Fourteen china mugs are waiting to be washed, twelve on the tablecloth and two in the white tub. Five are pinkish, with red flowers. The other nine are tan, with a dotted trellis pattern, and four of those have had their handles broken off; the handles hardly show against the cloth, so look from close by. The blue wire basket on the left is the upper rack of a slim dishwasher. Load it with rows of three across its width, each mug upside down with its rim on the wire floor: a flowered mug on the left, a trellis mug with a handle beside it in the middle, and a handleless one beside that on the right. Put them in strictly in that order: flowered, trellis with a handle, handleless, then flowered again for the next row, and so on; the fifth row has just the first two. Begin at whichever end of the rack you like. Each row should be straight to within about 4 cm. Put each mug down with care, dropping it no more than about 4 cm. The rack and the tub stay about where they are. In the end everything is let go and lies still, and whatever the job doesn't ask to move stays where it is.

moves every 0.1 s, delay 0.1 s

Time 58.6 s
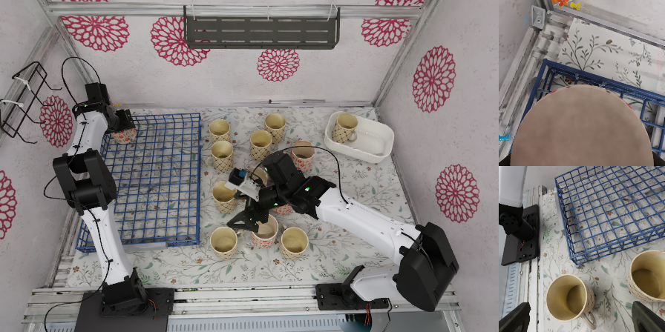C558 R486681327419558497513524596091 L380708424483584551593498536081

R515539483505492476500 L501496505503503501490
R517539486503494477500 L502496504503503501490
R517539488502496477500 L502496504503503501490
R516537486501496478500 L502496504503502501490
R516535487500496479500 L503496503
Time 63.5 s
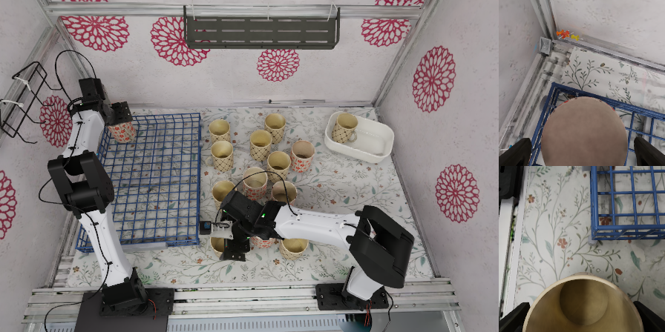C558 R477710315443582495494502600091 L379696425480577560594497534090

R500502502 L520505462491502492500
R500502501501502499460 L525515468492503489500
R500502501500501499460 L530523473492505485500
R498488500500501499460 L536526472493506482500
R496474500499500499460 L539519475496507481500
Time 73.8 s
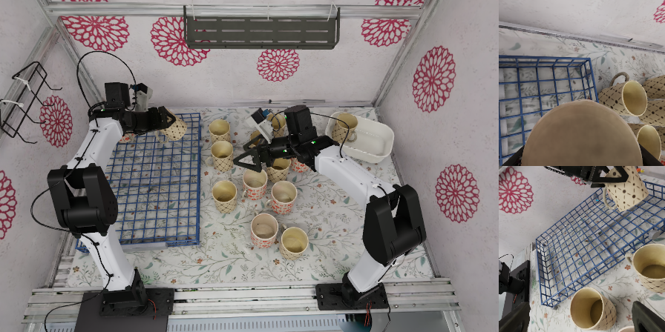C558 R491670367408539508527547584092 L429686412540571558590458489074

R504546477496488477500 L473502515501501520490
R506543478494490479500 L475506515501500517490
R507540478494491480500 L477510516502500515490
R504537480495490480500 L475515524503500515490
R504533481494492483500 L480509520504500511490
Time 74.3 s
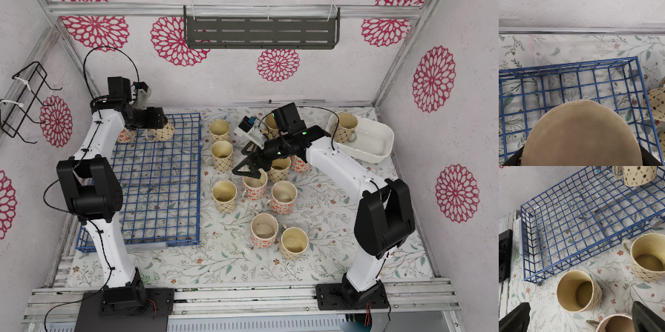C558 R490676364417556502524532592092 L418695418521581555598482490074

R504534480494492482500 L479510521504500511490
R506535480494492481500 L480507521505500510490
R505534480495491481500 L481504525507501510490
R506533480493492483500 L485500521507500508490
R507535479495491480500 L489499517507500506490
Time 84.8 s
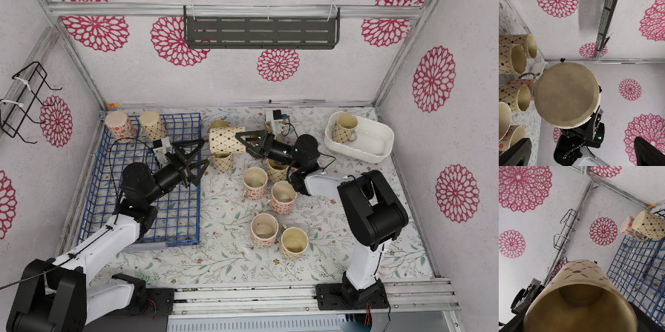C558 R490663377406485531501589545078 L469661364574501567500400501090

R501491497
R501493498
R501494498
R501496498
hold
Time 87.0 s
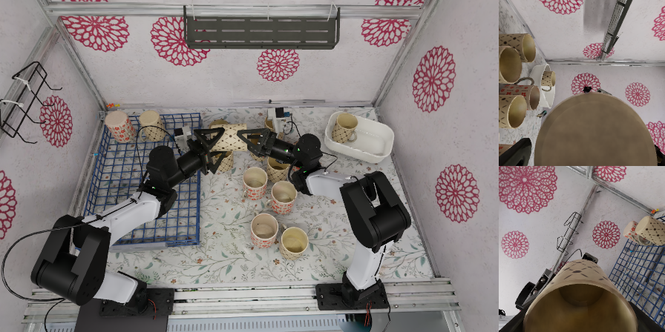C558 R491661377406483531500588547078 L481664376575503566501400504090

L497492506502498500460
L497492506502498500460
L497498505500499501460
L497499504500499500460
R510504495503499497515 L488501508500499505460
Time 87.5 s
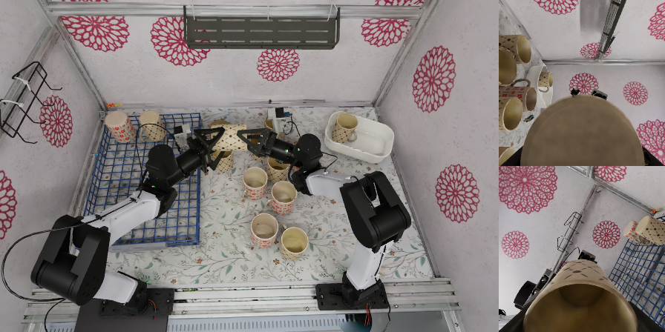C558 R491661377407483531500588547078 L482662376575502566501400502075

R521508490504498494515 L478504511500499509490
R533514483505497489514 L468508516500498515490
R541518480505497485500 L462508520502498520490
R534513482505497486500 L468506516503498518490
R521525484502496483500 L480499513506503520490
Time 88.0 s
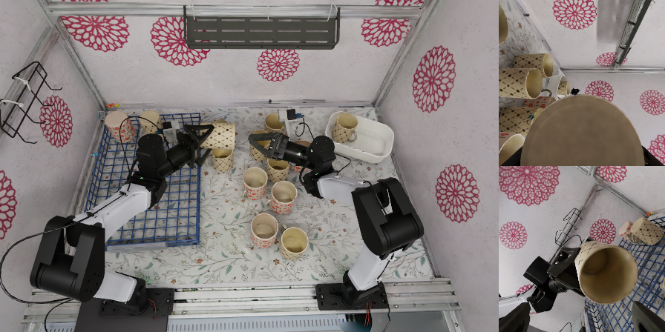C558 R501659373406485530505583556091 L470667383571516569515401508075

R513542487497495480500 L492494511508507521490
R511552488494495477500 L493492514509509524490
R514551487494495476500 L489493517509508525490
R516548486494496476500 L485496518508507527490
R516545485495495476500 L486499517507506527490
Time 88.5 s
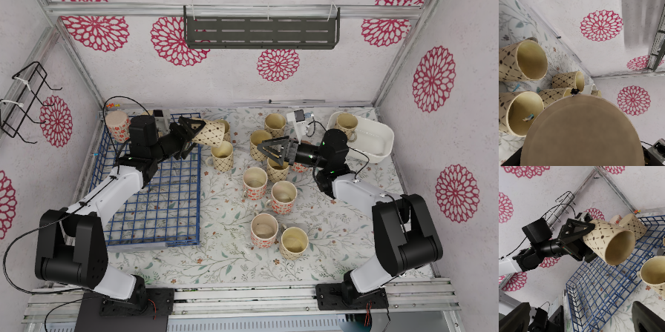C558 R507662369403500526518572567091 L462672391564536567542410508075

R516542484496495476500 L485501518507506528490
R517540483496495476500 L483501519507505528490
R518541480496495476500 L482500521507505528490
R518541478495495476500 L481499522508504528490
R520541477495496476500 L481498522508504528490
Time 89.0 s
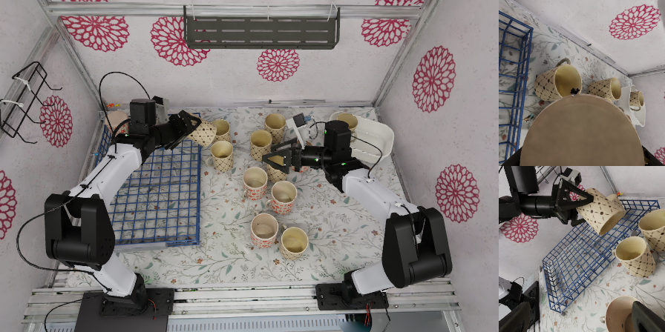C558 R512669366405522524532559574091 L454677398552557564571429506075

R520539477496496476500 L480498523507504528490
R521538476496496477500 L479497524507504528490
R522536475496496477500 L479497525507504528490
R523534474496496477500 L478497525507503528490
R523533474497497477500 L478497525507503529490
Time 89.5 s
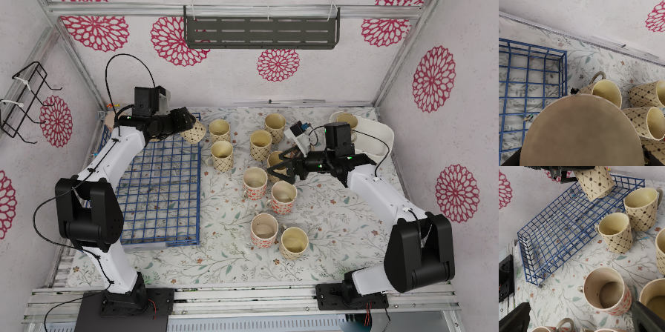C558 R517677363412542523542543580091 L446682407532571563590457502075

R523531474497497477500 L478496526507503529490
R523531473497497477500 L479495527507503529490
R522531473496496477500 L485502530507503524490
R522530473495497478500 L491509533507503520490
R519527475493497482500 L497508528506502514490
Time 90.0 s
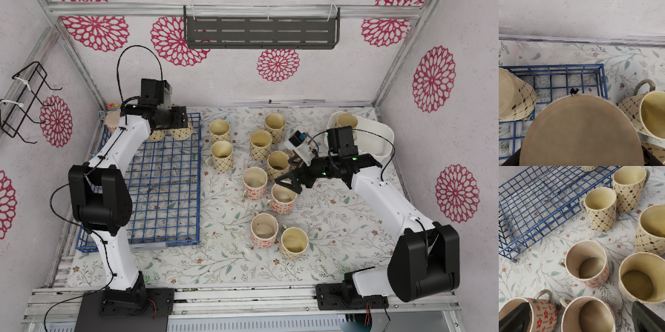C558 R524682359424559527548523584091 L437688416510578562599489498075

R517526474493497483500 L503511528507502509490
R515525474493497484500 L507506528509501504490
R514525473492497485500 L510500530511501502490
R512525473491497487500 L512494529512501500490
R513527472490498487500 L512490527512502500490
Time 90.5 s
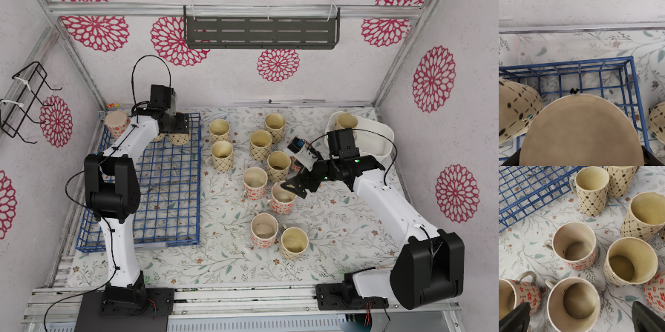C558 R528684358434568531550508586091 L434703421502581558600499498075

R513528471489498488500 L513487524512502500490
R513529470489498488500 L513486523512502499490
R512529470488498489500 L513485521512501499490
R511528471488498489500 L513486520511501499490
R510527472487498491500 L512487517510501499490
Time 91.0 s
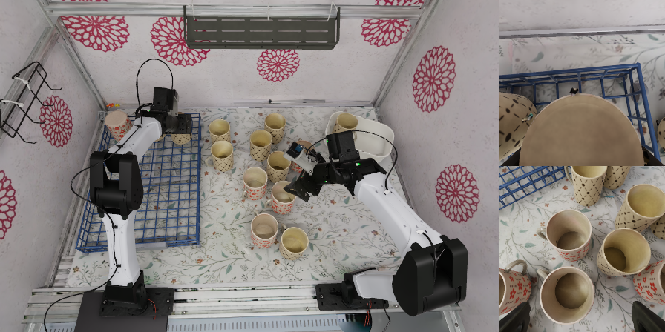C558 R530686357441573534549499587091 L435706425502580560600499498075

R511527471487498491500 L512489515509501499490
R512528470488498490500 L512492514508501500490
R512528469488498489500 L512495513507501500490
R510526470487498491500 L512494512507501500490
R509525472486499493500 L512494511506502499490
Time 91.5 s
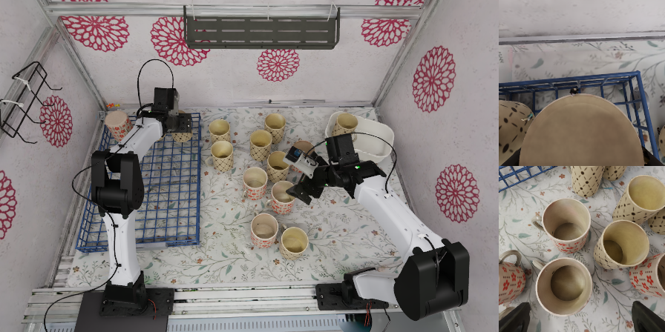C558 R532688356446576536548493587091 L435706427502578563600499498075

R508525473486499494500 L512494509506502499490
R507524473486499495500 L512494509506502499490
R506523473486499495500 L512494509506502499490
R506522474486499496500 L512494509505502499490
R505520476486499496500 L511494507505501499490
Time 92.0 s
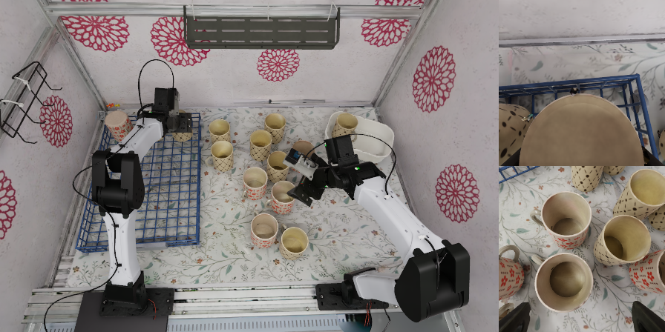C558 R533689355448578535548493587091 L435707428502577564600499497075

R505515480489499497500 L508494505504501499490
R504511485491499498500 L506494505503501499490
R503509489493500499500 L502495503
R502506493495500499500 L499495502
R500504496 L498495501
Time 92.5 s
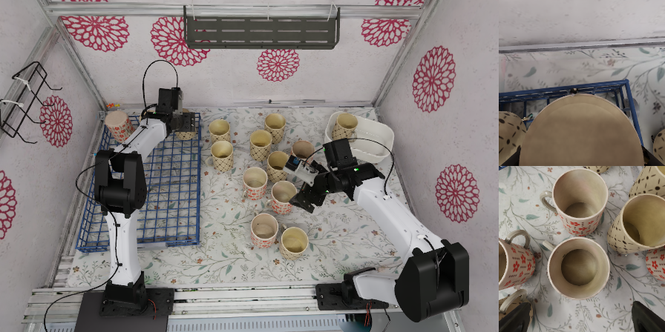C558 R534693350450582528547499588091 L438706429503575566600500496075

R500502499 L498495501
L499496501
L500496501
L500496501
L500496501
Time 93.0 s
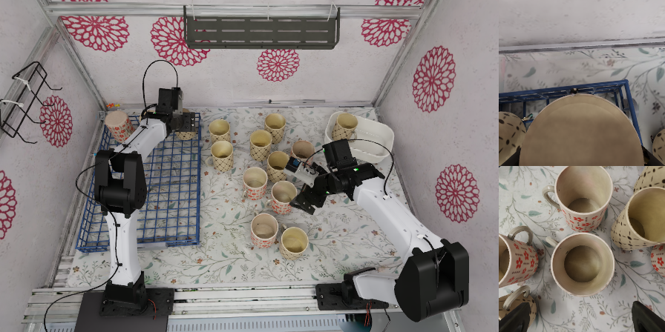C558 R534694348450583526547501588091 L438706429503575566600499496075

L500496501
R499499501 L500496501
R499498501 L500496501
R499498502 L500497500
R499498502
R499498501
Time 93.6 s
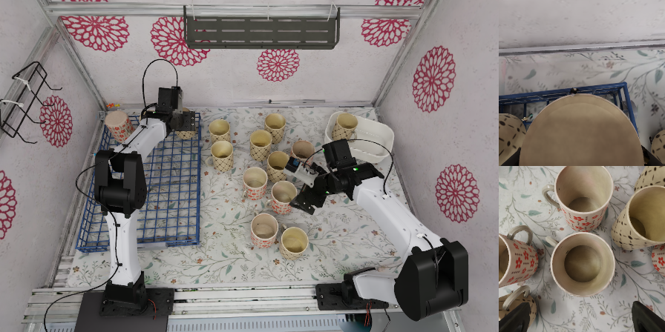C558 R534694349450583525547501588091 L438706429503575566600499496075

R499498501
R499498501
R497508506503500501500 L500502499
R496517511505500502500 L500504499
R492531512504501502500 L500504499
R490539511 L500504499
R483536512501501501500 L499504499
R478529515501502500500 L499504499
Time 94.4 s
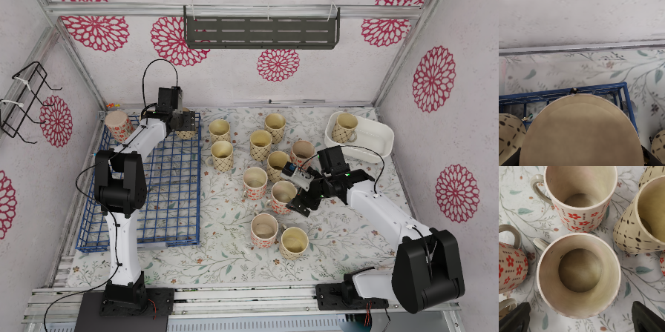C558 R532704351449582526547501588091 L438706429503575566600499496075

R476518516501502500500 L500504499500500500517
R478511514501502499500 L500504498500500500517
R488504511 L499498493499500500515
R494498509 L498496483496500501500
R499496508 L498486472495500501500
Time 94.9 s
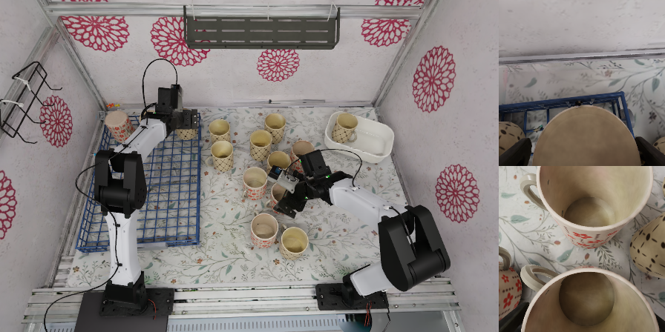C558 R524712353449583524546503589092 L438704431504572570600499496090

R500496507 L497474466495500501500
R500496506 L499470461496499498500
R500496506 L501473459495499494500
R500497505502500499460 L506487459494500489500
R500497504501500500460 L510499462492500485500
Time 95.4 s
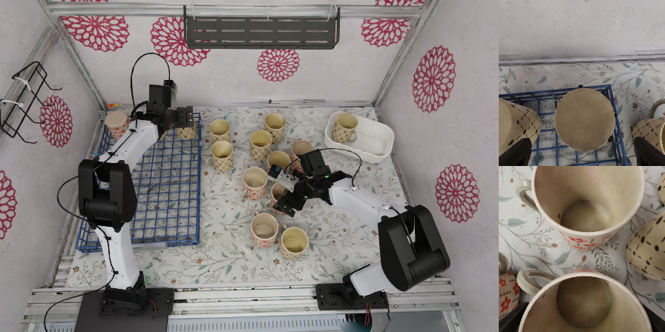C558 R524711354450583526547501588085 L438689422506568573600496496090

R498484502500500500460 L513507464492501482500
R495470502500500501460 L515506467494501480500
R494470502501499501460 L512504476495500485500
R494461501501500504490 L509499481496500487500
R497455496499501506490 L507497485497500488500
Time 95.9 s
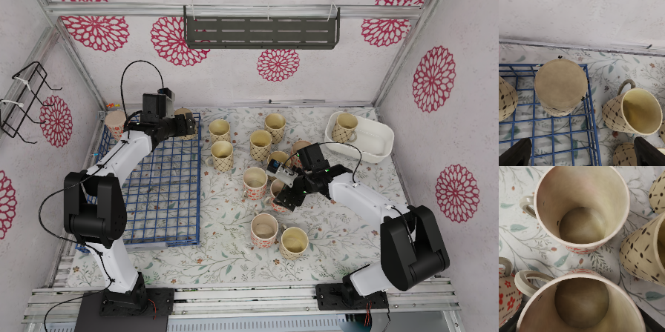C558 R523706355451584525548502588080 L443688411520568571597477495090

R499446493499502508490 L507500480496500487500
R498448494500502509490 L505503482496500489500
R496446493499503512490 L504502482496499489500
R494446492496504514490 L504501483497499489500
R494442491495505517490 L504501481496499488500
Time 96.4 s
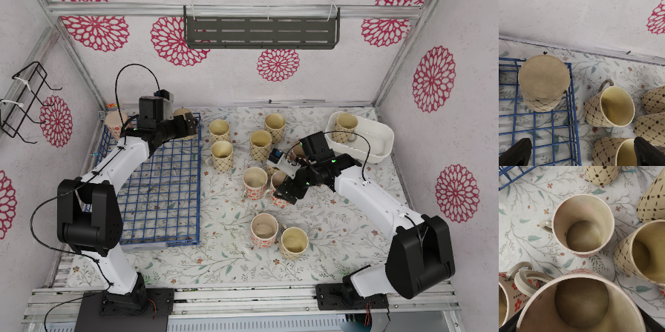C558 R523693355450583524551506586080 L447685407529563572593464494090

R494448492497503516490 L503501484496499490500
R489448495495505520490 L505499482497499487500
R484448499493507523490 L507498478497500484500
R479448504491509527490 L509498473497500481500
R476449508490509529490 L511494473497500480500
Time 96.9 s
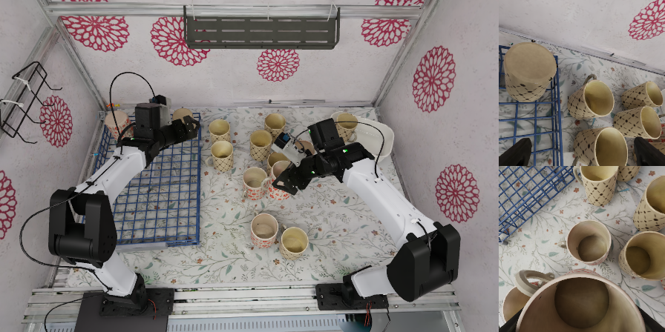C558 R521679355440576524557520579080 L450682401538557573586450494090

R475454510489510531490 L512492474498500479500
R474457513490510531490 L512492475498500478500
R473458515490510532490 L513493475498500478500
R473458516491510532490 L514493475498500478500
R473460516492509532490 L515492476498501478500
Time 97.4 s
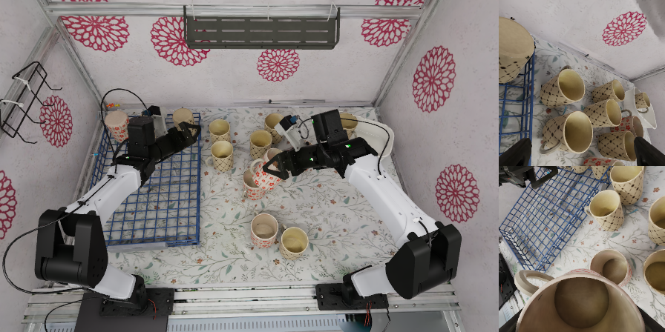C558 R513669359425561526561548563080 L454677392550544574571430493090

R474464515492509532490 L515491476498501478500
R476469515491509532490 L516490476498501478500
R475470514492509532490 L518490475498502479500
R474468514494508532490 L518490475499502479500
R474468514495508532490 L517491476499501479500
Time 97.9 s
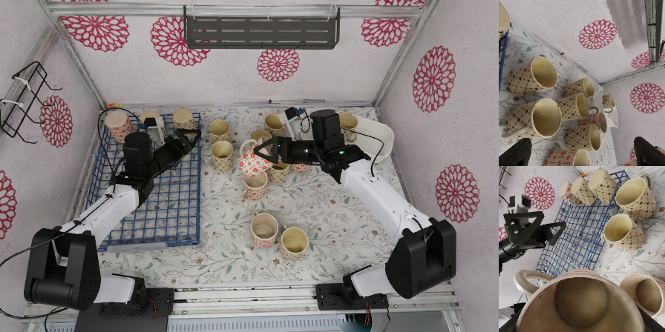C558 R507664366416543533553574541080 L458672383559528576551414492090

R475469515496508532490 L516492476498501478500
R477470516497509531490 L515491476498501478500
R479472518498511531490 L514490477499500478500
R482471518499512530490 L513490479499500480500
R489470515502510524490 L508493486499499485500
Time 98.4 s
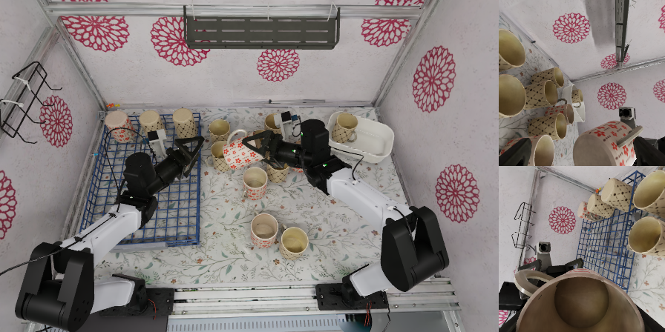C558 R497665371411524540534592520080 L465668373566510574527404489090

R492469513504510522490 L505494490498498487500
R494468512506509521490 L503497492498498488500
R494471510506508520490 L504500491497498489500
R495475508505507518490 L504503492497498491500
R499475505506506514490 L502504496496498494500
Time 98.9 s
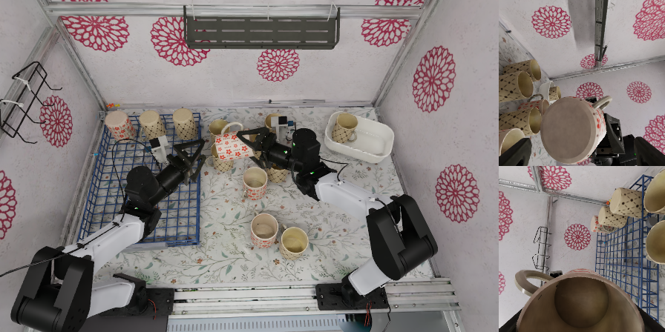C558 R492666375413512548518598509080 L468663367567496574510402486090

R500474504508505513490 L501505497496498495500
R500474504508505513490 L500506497496498496500
R499478505508505513490 L501509496496498496500
R498482504507505513490 L502509496496498496500
R500480502507504511490 L501510498496498497500
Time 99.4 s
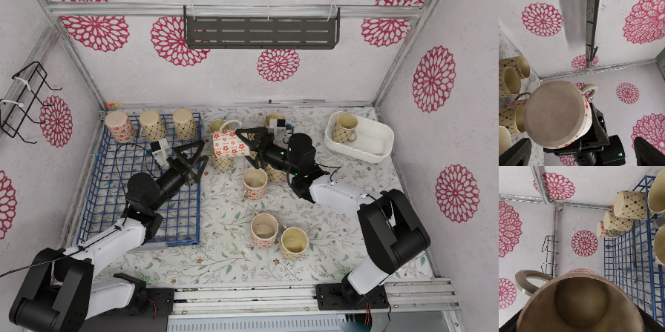C558 R491667377415506552510599504080 L469661365567490574503401485090

R502476501509504510490 L500510500495498498500
R503471500510503508490 L499511501495498500500
R503470499511502508490 L499513502495498501500
R503473498511501507490 L500514501495499501500
R503473498511501507490 L500515502495499501500
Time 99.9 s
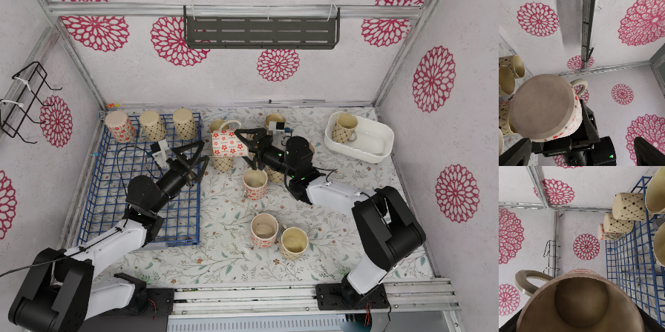C558 R490668378416504555507600502080 L469659364566488574500401484090

R503475498510501506490 L500514501495499502500
R502478498508501505490 L500511502496499501500
R502481498507501504490 L500510502496500501500
R501485498505500503490 L500508502497500501500
R501488498504500502490 L500507501497500501500
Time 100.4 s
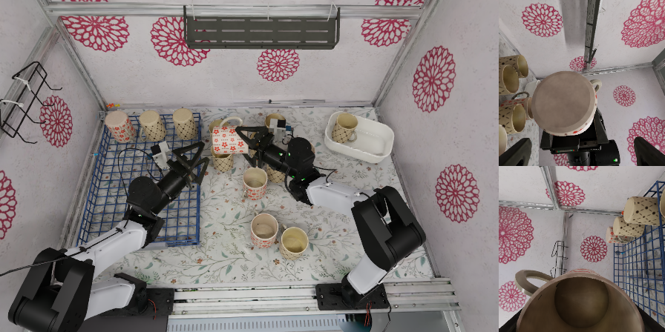C558 R490664378417498556503600508080 L469661364565490575500401486090

R501492498 L500506501
R501494498 L500503501
R501496498
R501497499
R501497499
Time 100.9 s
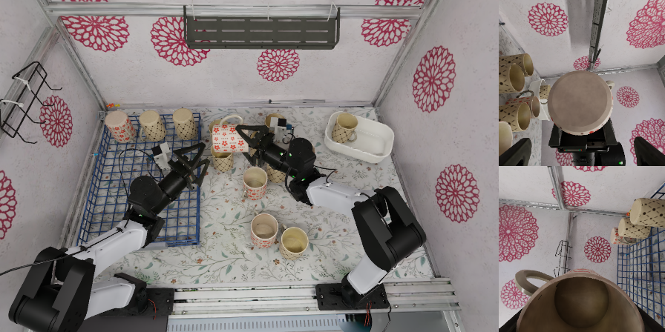C558 R490662378417495556501599511080 L469663365565492575501401489090

hold
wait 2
R500503500
R500502501
R500502500 L507498502501499500500
R500502500 L514497505
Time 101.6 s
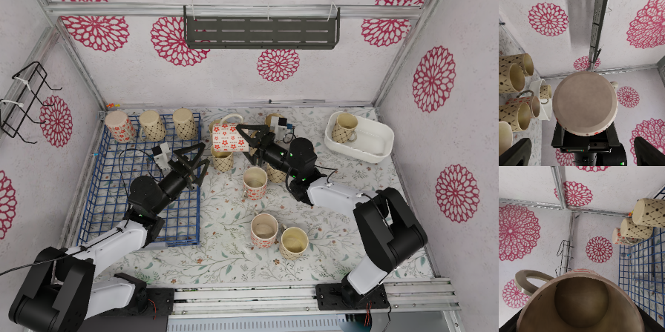C558 R491661377417494556501599511080 L469663365565492576501401489090

R500503500 L522495508
R500503500 L525489512503498500500
R500502500 L524485518504498499500
L522485524504499499500
L515486528504499500500
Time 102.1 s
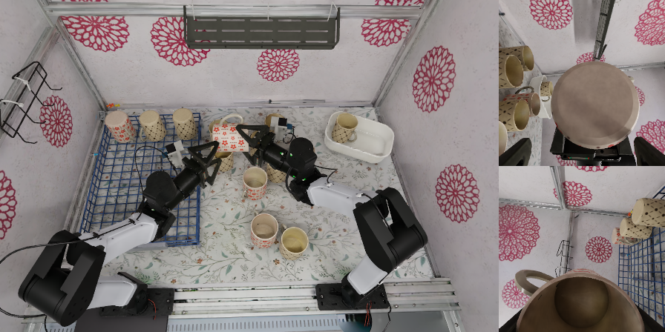C558 R491661377417494556501599511080 L478665367566495575501400492090

L511485528504499500500
L505487522504499500500
L502490518503499500500
L499493511503499500500
L498492508503499500500
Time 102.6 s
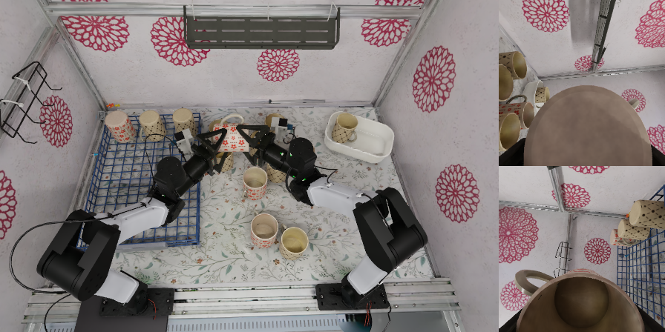C558 R491662378418495557501599510080 L483663377566494575501400491090

L498492505503499500500
L498491504503499500500
L498491504503499500460
L498491504503499500460
R499497500 L498495503502499501460
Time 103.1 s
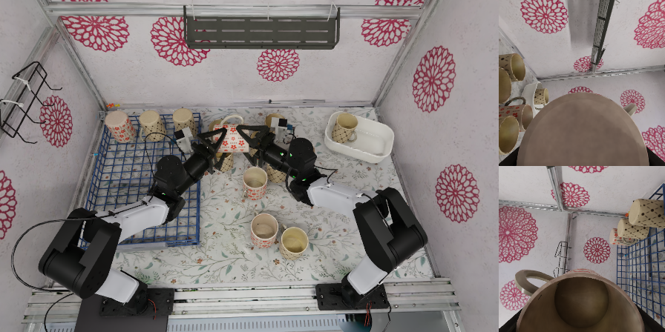C558 R491662378418496556502599510080 L483662377566493575501400490080

R499498500 L498495503502499500460
R509502490501499496514 L483499505502499505460
R518506479501498492513 L469503508501499509490
R519508478500498492512 L468504507501498510490
R522512476500498489500 L461505508501497512490
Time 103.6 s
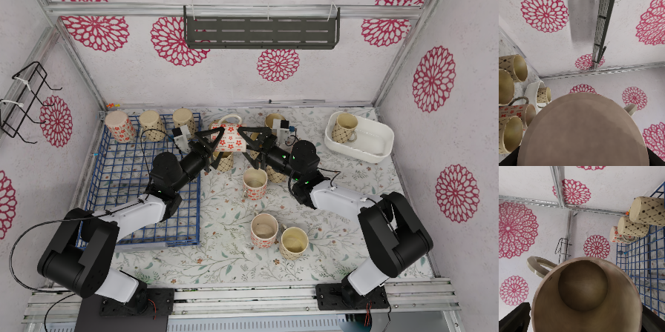C558 R493661373416496555503599512091 L479663379567495574504401490080

R526517477500498486500 L461507505501498515490
R528539473495498480500 L463499500504502515490
R519550482489498480500 L478485494508504510490
R513557483487498477500 L481480495510506512490
R511561482487498474500 L480480498511507516490
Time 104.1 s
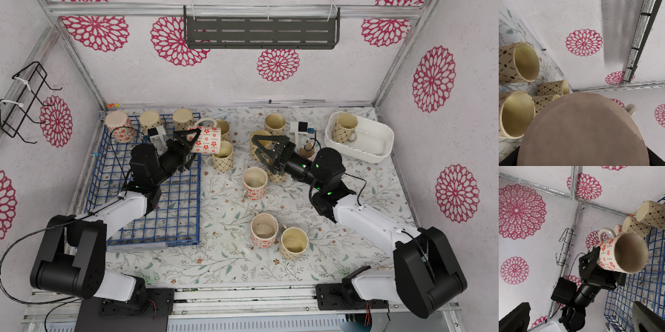C558 R502653363415495552511596526092 L460674384560515579523403501080

R511560483486499476500 L483478499511507515490
R514559480487498474500 L475478503511506517490
R515561478487498473500 L475481502511506519490
R514561480486499474500 L481480501510507516490
R516560477486499473500 L478484502510506518490
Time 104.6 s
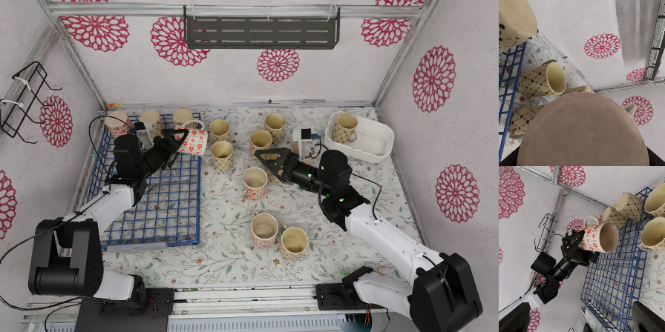C558 R506658355414511551530591530092 L448677387557528577543410501080

R517561475487499472500 L476487504509507520490
R517558479487500474500 L480487504508507517490
R518556477488500473500 L476491507508506519490
R518556474488500472500 L475498507506507520490
R516552476488500474500 L480499506505507517490
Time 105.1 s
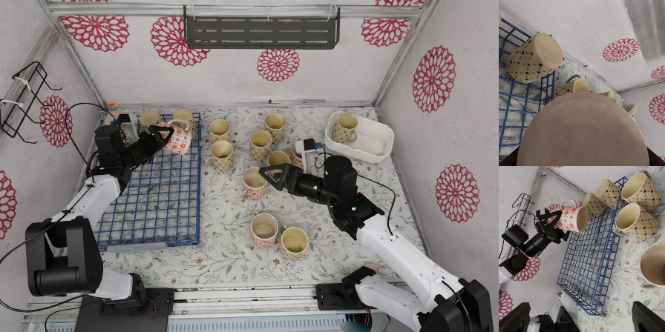C558 R511665347418529549547582532092 L435677390550539577562422499080

R519549474489500473500 L476499507505506518490
R521548473489500471500 L474499508505506520490
R520544475490500474500 L479495509506506518490
R521542473491500473500 L474497511506505519490
R524544471491500471500 L471499511505504521490
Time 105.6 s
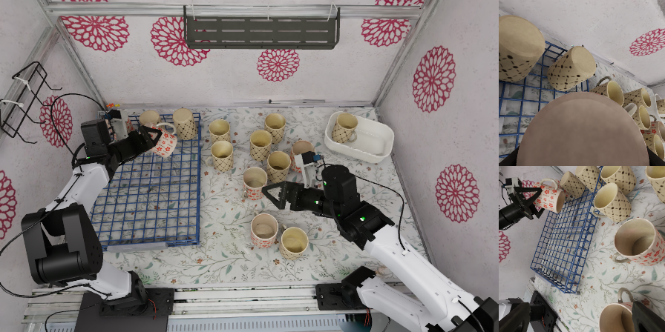C558 R515672338425545547563569534092 L422682393542551575578437499080

R522542474490500473500 L474497511505504519490
R525541473491501472500 L470498512505503520490
R527542472492501471500 L468498513505503521490
R526539474492501473500 L473497512505503519490
R529538473492501472500 L470499513505503520490
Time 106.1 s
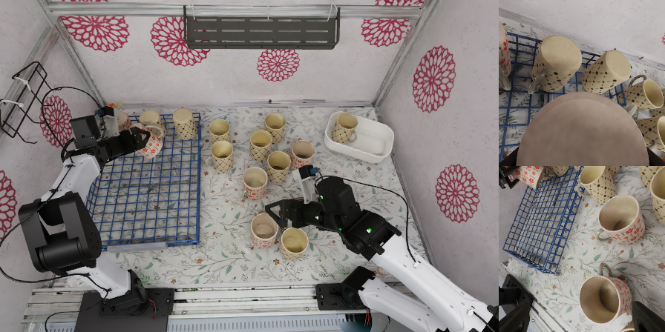C558 R518677329434559546575554538092 L409687396531560574590456498080

R531539472492502470500 L468500514505503521490
R529537473493502471500 L471498514505503519490
R530535475494502472500 L470503514506503518490
R533534477494503472500 L470507512506503516490
R533533477494504471500 L469511514506503516490
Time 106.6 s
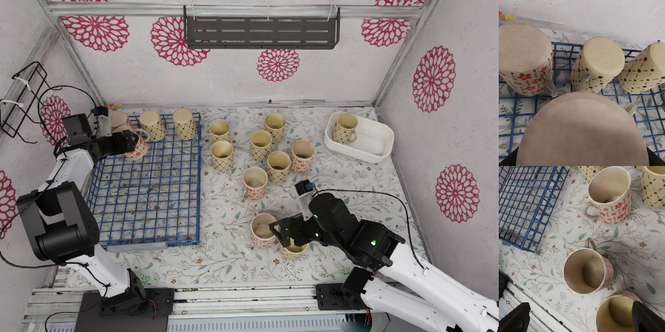C558 R522683320445571544582538543092 L397694398518567572597476497080

R531529482494505475500 L476504515507502513490
R532527484495505475500 L479501516508502512490
R533527485496506476500 L482496517510503511490
R531526483496504476500 L483495518510503511490
R531524486496505477500 L484497516509502510490
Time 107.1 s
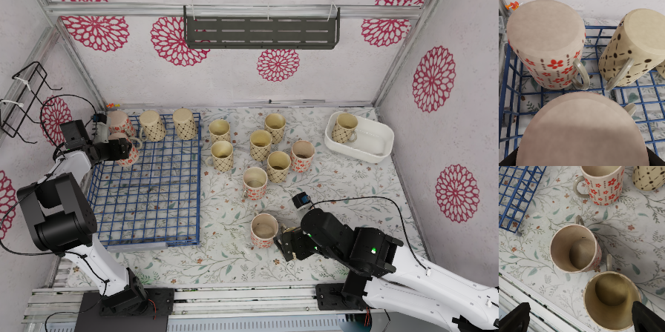C558 R525687313455578543586524546092 L387703399511571570599488497080

R531522490497506478500 L487496515509502508490
R530520492497506479500 L490493514509502507490
R528518494497505481500 L493490513508502505490
R528517494498505481500 L495492510507501504490
R528518493498505481500 L497495509506501503490
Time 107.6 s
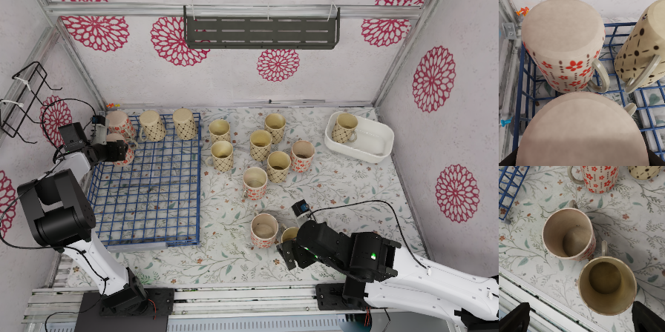C558 R527689310461581544587518546092 L383706401507569572600495495080

R528518491498504480500 L497497509506501502490
R529518492498504479500 L498499508506501502490
R529518493498504479500 L499501507505501501490
R528516496499505480500 L500501505504500501490
R527514499499505482500 L502500504503500500490
